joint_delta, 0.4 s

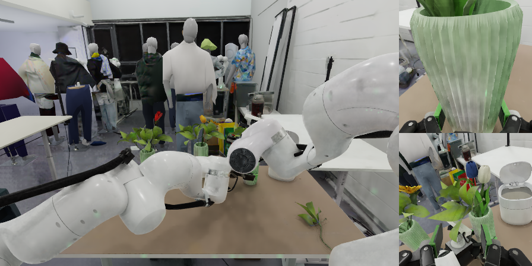R joints -7 -24 36 -142 -102 146 148, 540 -205 270, 95 -21 -22, -27 -93 -27, 59. L joints -59 65 27 -54 -122 154 107, 670 -273 52, 42 -84 -35, -89 -45 0, 72. Camera -304 -32 606, 94 1 -33, 1 -100 -1

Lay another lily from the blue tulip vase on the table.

R464617538572491401498499 L500500500500500500500460
